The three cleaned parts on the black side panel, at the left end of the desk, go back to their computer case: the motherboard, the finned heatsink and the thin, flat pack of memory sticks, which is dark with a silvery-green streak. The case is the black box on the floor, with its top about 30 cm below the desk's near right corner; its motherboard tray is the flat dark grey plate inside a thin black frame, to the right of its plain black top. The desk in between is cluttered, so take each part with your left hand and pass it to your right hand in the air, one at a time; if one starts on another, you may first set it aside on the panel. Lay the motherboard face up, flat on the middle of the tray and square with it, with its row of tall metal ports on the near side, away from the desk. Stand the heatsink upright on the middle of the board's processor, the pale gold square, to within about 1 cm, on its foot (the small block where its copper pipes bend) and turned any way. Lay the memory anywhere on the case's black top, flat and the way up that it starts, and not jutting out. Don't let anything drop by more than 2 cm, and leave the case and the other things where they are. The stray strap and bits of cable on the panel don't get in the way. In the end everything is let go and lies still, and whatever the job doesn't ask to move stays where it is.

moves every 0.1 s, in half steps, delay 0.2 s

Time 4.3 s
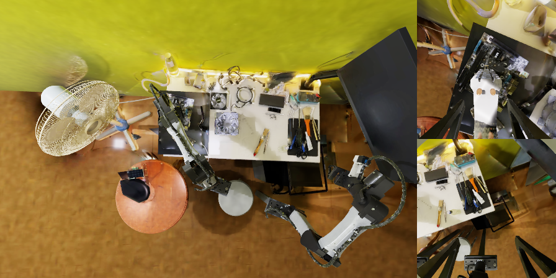C585 R646726240514589543594502465093 L455770313489595530595501532070

L500508500498502498460
L500506500498500498467
L500502498498500498467
L502500498496500498467
L500472500500502500490
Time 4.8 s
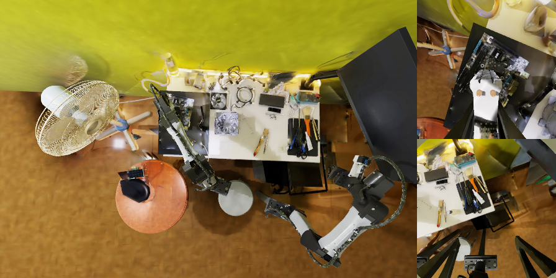C585 R646726240514589543594502465093 L455770313489594531595501532033

L498442502504502504490
L494414494508506506490
L491394482508508506490
L485412451506516506490
L478434423504522504490
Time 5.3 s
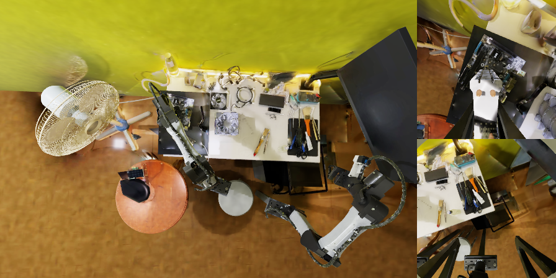C585 R646726240514589543594502465093 L455765313489595530595501531033

L466472396502526506490
L461504386502530506490
L461520388502530508490
L460516404507528510490
L466512426513526511490
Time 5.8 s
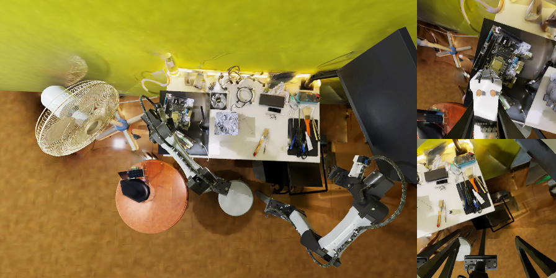C585 R646726240514589543594502465093 L448759294490594531597503524033

L472516437515524509490
L484522461514518505490
L491526482514514503490
L496526506512510503490
L497522514512508503490
